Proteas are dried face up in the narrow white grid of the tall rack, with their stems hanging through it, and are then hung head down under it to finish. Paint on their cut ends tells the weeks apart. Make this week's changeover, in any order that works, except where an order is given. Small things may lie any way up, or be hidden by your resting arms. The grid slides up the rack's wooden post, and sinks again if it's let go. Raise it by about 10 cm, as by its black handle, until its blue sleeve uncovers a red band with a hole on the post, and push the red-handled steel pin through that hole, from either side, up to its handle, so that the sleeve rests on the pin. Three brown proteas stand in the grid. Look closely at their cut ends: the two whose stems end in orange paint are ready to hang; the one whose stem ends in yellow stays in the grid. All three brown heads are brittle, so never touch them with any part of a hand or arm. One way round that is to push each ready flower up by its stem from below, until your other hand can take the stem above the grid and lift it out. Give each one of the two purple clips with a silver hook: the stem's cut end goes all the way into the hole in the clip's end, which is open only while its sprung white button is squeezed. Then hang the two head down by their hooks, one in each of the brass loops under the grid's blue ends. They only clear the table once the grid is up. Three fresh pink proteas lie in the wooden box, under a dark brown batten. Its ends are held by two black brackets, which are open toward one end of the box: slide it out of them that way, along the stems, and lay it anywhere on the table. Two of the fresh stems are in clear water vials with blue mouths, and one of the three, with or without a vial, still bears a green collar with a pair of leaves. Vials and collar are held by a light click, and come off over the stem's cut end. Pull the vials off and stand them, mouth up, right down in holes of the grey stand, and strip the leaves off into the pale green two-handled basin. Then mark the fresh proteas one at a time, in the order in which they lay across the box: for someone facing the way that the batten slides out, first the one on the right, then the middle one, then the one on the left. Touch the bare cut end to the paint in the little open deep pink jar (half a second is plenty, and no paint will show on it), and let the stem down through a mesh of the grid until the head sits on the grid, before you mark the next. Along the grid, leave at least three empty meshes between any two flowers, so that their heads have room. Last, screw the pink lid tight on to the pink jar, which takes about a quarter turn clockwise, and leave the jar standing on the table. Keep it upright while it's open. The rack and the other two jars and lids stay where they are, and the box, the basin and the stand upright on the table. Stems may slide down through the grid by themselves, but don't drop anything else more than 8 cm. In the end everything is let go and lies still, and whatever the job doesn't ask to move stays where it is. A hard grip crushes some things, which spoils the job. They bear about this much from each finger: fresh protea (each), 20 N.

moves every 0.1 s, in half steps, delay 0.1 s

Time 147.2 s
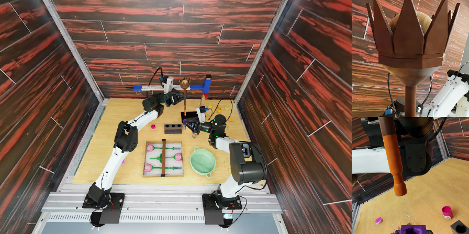C551 R516657366404499528526539588020 L518619377586459469458478412007

R504464501513500500490
R502464501513500500490
R502466501513502502490
R504464501515502502490
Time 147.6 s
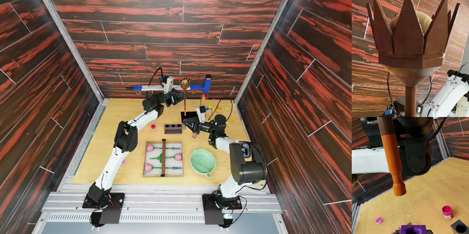C551 R516657367404499528526539588020 L518619377586459469458478412007

R504466501515502502490
R504466501515502500490
R502466501515502500490
R504466501513502500490
R502466501515502500490
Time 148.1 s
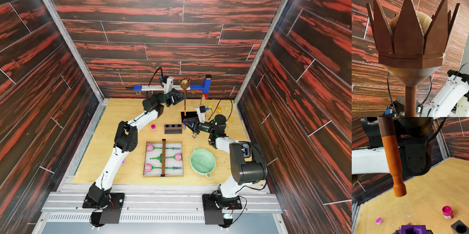C551 R516657366404499528526539588020 L518619377586459469458478412007

R502466501515500502490
R504454501519502500490
R506440500525502501490
R506442500525502501490
R504446501523502501490
R502462501517502501490
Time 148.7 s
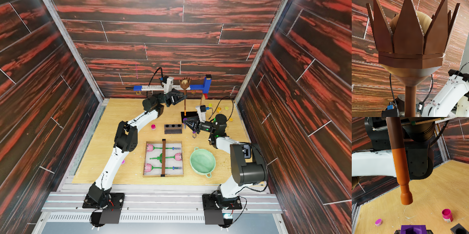C551 R516654366404498528526537589020 L518619377586459469458478412007

R502472501513502500490
R500478500511500501490
R499484498508500500490
R499486498508500500490
R500486500508500500490
R500486500508500500490
R500486500508500500490
R500484500508500500490
R500484500508500500490
R500486500508500500490
R500486500506500500490
R500486500506500500490
R500486500506500500490
R500486500506500500490
R500486500506500500490
R500486500506500500490
R500486500506500500490
R500486500506500500490
R500486500506500500490
R499490498
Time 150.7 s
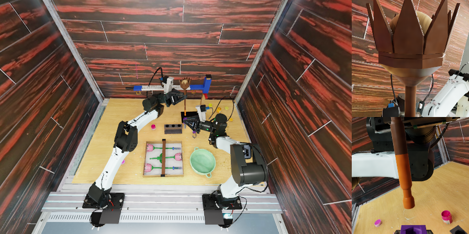C551 R516654367404498528526535590020 L518619377586459469458478412007

R499492498
R500494500
R500496500
R500496500
R500496500
hold
R500496500
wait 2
R500490500504500501490
R499484502506500500490
R499480504508500500490
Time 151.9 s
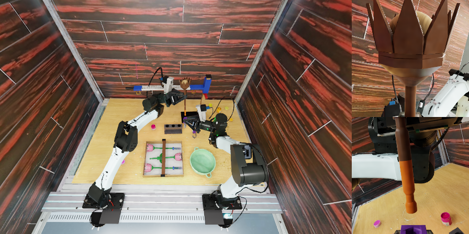C551 R516653367404497528526534591020 L518619377586459469458478412007

R499482504506500500490
R501486504504498501490
R499490504
R499490504502498499490
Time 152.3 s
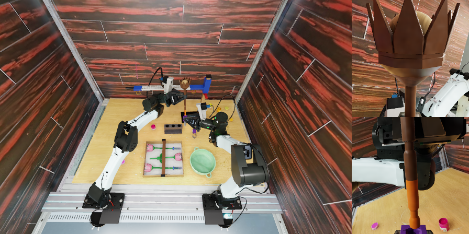C551 R516649367404496528525530592020 L518619377586459469458478412007

R498490507
R500492506500500500490
R500488506502500499490
R500484506504500501490
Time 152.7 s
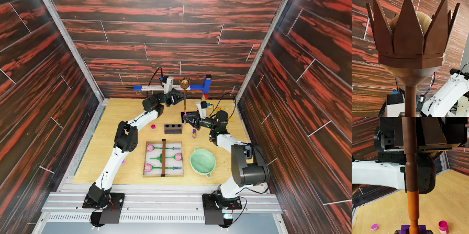C551 R516648368404496527525529592020 L517618377586458470458478412007

R500480506506500500490
R500484506504500501490
R499488504
R499486504504500501490
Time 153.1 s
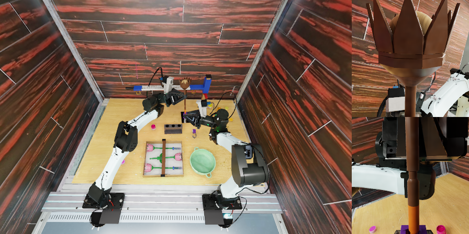C551 R516645369404495527525526593020 L518618377586458470458478412007

R500486506
R500482506504500501490
R500478506507500502490
R499486504
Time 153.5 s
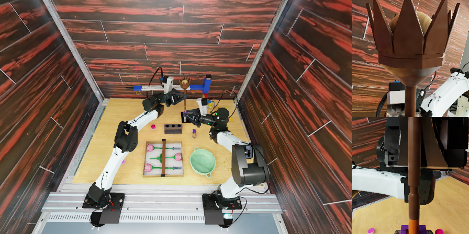C551 R516643370404494527525523594020 L518618377586458470458478412007

R499484504504500501490
R500478506507502502490
R500476506507502502490
R500500500500500500490
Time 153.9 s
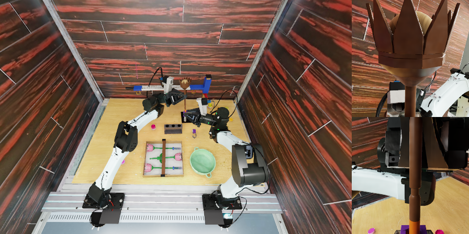C551 R516642370404494527524524594020 L518618377585458470458478412007

L501504498
L501504498
hold
R500500500500500500509 L500502500
L500500500500500500493
R500500500500500500517
R500500500500500500516
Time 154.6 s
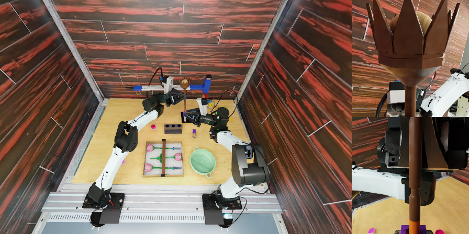C551 R516642370404494527525524594026 L518618377586458470458478412007

R500498500500500500509
L499496502
L499494504
L499494504
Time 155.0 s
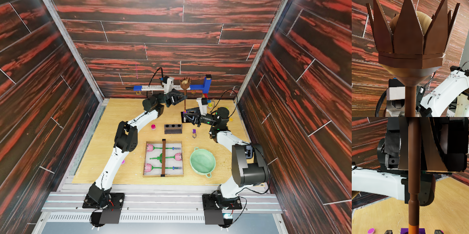C551 R516642370404494526524523594034 L518619376586460469458478412007

R502500501 L499494504
R506502500 L499494504
R525502494 L499494504
R546504488 L499494504
R564508483 L499494504
R570516475 L499494502
R551520476494498500500 L499494502
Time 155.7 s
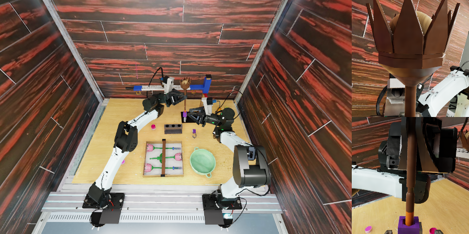C551 R525641369404493528526520594034 L518619376586460469458477412007

R535518479494496500500 L499494504
R516514483494496500500 L506490513488494502493
R509514487492496500500 L512486519477490507493
R504516493490498501500 L518490526459482517493
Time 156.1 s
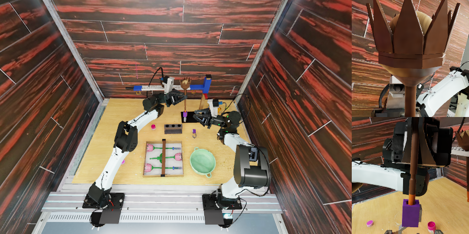C551 R529641367404493527525519595034 L519622379588461473460471413007

R503518495490500501500 L516474518455476522493
R503518497490500501505 L506476498456474526493
R503518497490500501505 L499486484463472528493
R491522486494502502500 L486528469463472536493
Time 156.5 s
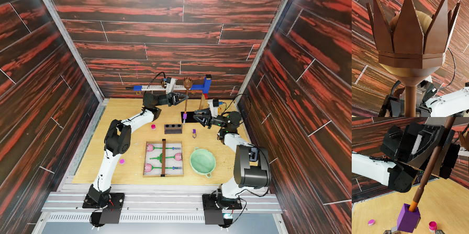C551 R529641366404494526524518595039 L520623380595471492476442422007

R480528475502502499500 L479566460462474545493
R455538449515506495500 L471596446462478553493
R433544433531510491500 L465606433467484556493
R420554418541512483500 L459610421471490555493
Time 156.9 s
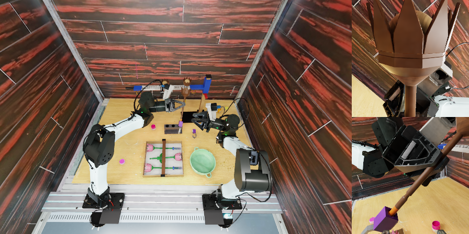C551 R523643358403493524523510597039 L515636373600497508503422437007

R419564420547516475500 L454610412475494554493
R425576425548518466500 L452610406477498553493
R427588426548520458500 L452610404478502553493
R435598430546520451500 L453606399480508552493
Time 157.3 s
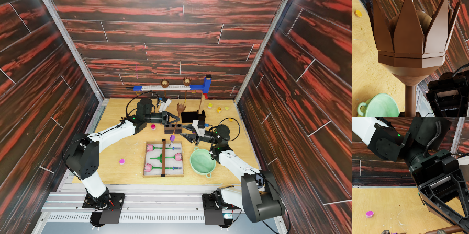C551 R508647340403495522523478595039 L508654360596527511529417452007

R442606434545518442500 L449606396478512553493
R456610444545516436500 L452600398478514551493
R466612450544514432500 L454594397479516548493
R476612455544510432500 L460578410482518543493
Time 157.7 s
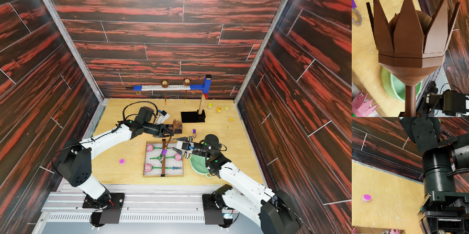C551 R497653325403509524516446583039 L500671347585553501550422461007

R483604457544504432500 L465564421484518536493
R493588471540502438500 L474540441489514524493
R498570480537500445500 L483526457493512517493
R501550491531502457500 L494510473498508507493
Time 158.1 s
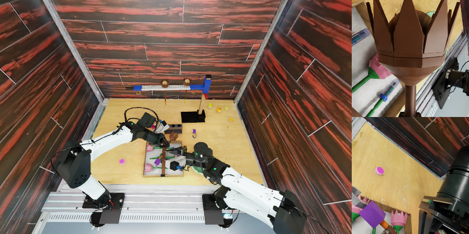C551 R493663317408529526496427568039 L495680337573568491561429465007

R504542493523500466500 L500502481500506500493
R503538491524498468500 L505494488501506496493
R502532485526494467500 L507492489500506494493
R499528477534486460500 L508492491500504494493
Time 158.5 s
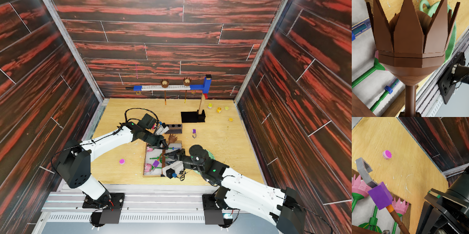C551 R492666314412538528483420557039 L494681336571570490563431464007

R499530477540482454500 L508490491500504494493
R502532480540482454500 L508490493502504493493
R506538486537484455500 L508490493502504493493
R510542493528490460500 L510490493502504493493
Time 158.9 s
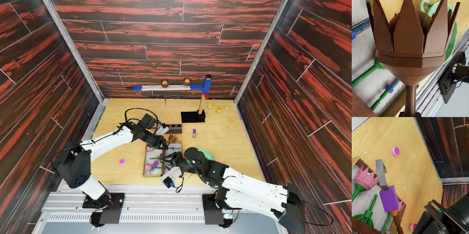C551 R491666310416546527465414537039 L494681336571570490563431465007

R510536497519492467500 L510490493502504493493
R508530500512496478500 L510490493502504493493
R507526502505498484500 L510490493502504493493
R504524501501500489500 L510490493502504493493
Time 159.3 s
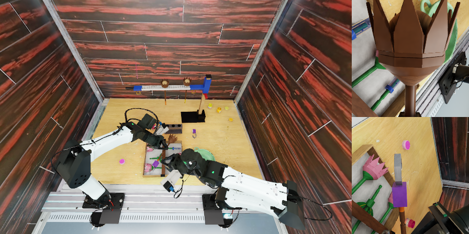C551 R492668310420552529455415527039 L494681336571570490563431464007

R502522499499500490500 L508490493502504493493
R502520499498502492500 L507490496500504494493
R502520499498502492500 L505490496500502494493
R502520499496502493500 L505488496500502494493
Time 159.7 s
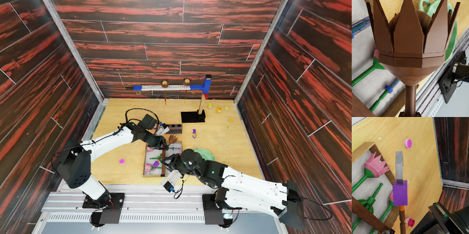C551 R492668310420552529454415526039 L495681335571570490563431464007

R502520499496502493500 L505488496500502494493
R501520498496500493500 L505488496500502494493
R501520498496502493500 L503490497500502494493
R501520498496500493500 L503490497500502494493
R501520498496502493500 L503490497500502494493
R502520499496502493500 L503488497500502494493
R502520499496502493500 L505488496500502494493
R502520499496500493500 L503490497
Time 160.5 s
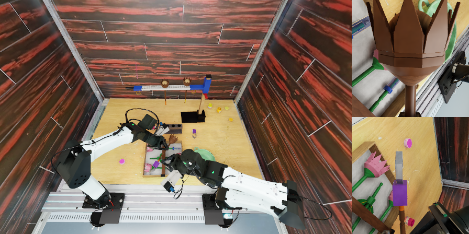C551 R492668310420552530454415526039 L495681335571569490562431463007

R501518498496500493500 L503492497
R501518498496500493500 L503492497
R501518498496502493500 L503492497
R500518500496502493500 L503490497
R500518500496502493500 L501492498
R500516500496502495500 L503490497
R500516500496502495500 L503490497
R502516499496500495500 L501492498
R499516498496500495500 L501492498
R499516498496500495500 L503490497
R499516498496500495500 L503492497
R500516500496502495500 L501492498
R500516500496502495500 L501492498
R502516499496502495500 L501492498
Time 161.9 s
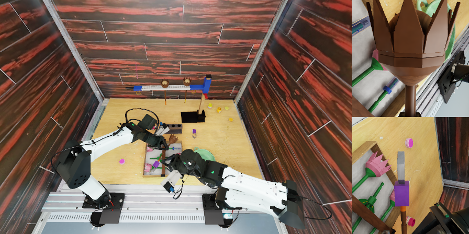C551 R492669310421553530453416526039 L495681335572569490562430463007

R501514498496500495500 L501492498
R502514499496502495500 L501492498
R501514498496500495500 L501492498
R501514498496500495500 L502494499
R501512498496502495500
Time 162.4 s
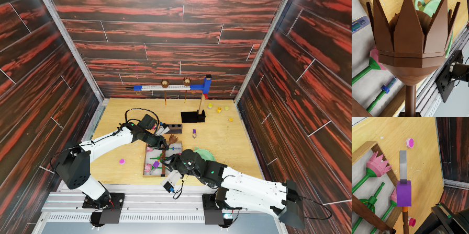C551 R492669310421553530453416526039 L495680335573568489560430463007

R500512500
R500512500
R500512500
R500510500
R500510500
R500510500
R502510499
R502510499
R502510499
R499508498
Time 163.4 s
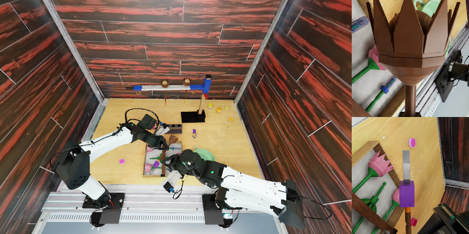C551 R492670310421554529452416527039 L495680335573568489560429463007

R500508500
R500508500
R500508500
R500506500
R500506500
R500506500
R500506500
R500506500
R500506500
R502504499
hold
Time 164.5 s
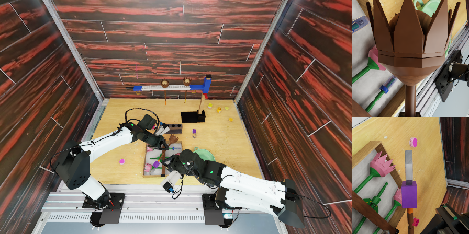C551 R492671310422556529451417528039 L495680335573568489560429463007

hold
hold
R488508502
R478516503
R462524505500498500500
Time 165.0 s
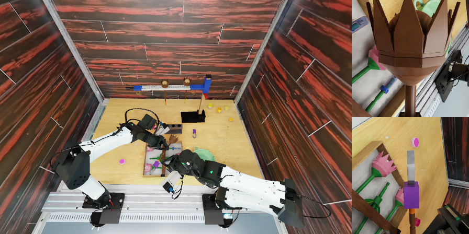C551 R491672309423557529450418528039 L495680335573568489560429463007

R457522509
R455516512
R467502508504500507500
R471498509505500509500
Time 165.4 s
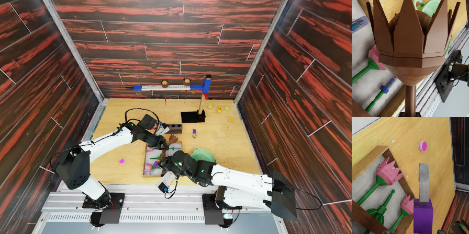C551 R486678310425560527447420529039 L495680335573568489560429463007

R474496510505500509500
R474500510502500508500
R476502510
R481498508502500506500
